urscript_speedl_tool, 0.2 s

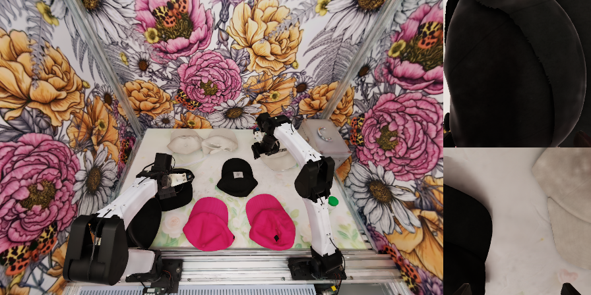R 205 681 521, -4 99 11, 95 0 31, 71. L -245 712 386, -12 89 44, 21 46 -86, 92. Camera 795, 0 76 64, 100 0 0

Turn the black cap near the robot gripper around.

speedl(in_tool([0.081, 0.166, -0.011, -0.10, 0.29, 1.55]), a=5) # right
rq_move(43) # right
speedl(in_tool([0.000, 0.010, 0.015, 0.00, 0.00, 0.00]), a=5) # left
rq_move(2) # left
